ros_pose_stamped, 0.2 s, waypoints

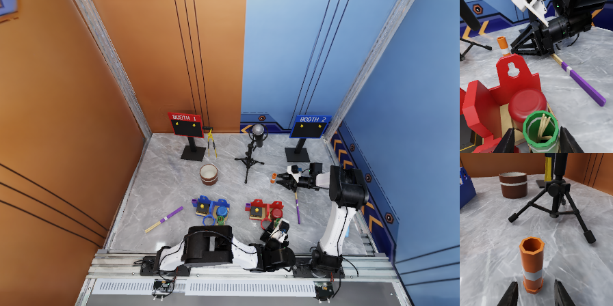R 397 -208 34, 27 94 -21, 96 -28 -1, 34. L 156 -160 54, 89 -37 -27, -42 -90 -14, 42. Camera -122 41 892, 63 1 -78, 1 -100 -1
right_pose: {position: {x: 0.3966, y: -0.2081, z: 0.0339}, orientation: {x: -0.624, y: -0.467, z: -0.499, w: 0.379}}
right_gripper: {position: 0.0341}
left_pose: {position: {x: 0.1564, y: -0.1603, z: 0.0541}, orientation: {x: 0.768, y: -0.212, z: 0.600, w: 0.075}}
left_gripper: {position: 0.0421}

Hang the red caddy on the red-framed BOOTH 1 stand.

right_pose: {position: {x: 0.3903, y: -0.2138, z: 0.0439}, orientation: {x: -0.612, y: -0.469, z: -0.505, w: 0.388}}
right_gripper: {position: 0.0344}
left_pose: {position: {x: 0.1383, y: -0.1443, z: 0.0741}, orientation: {x: 0.779, y: -0.196, z: 0.592, w: 0.069}}
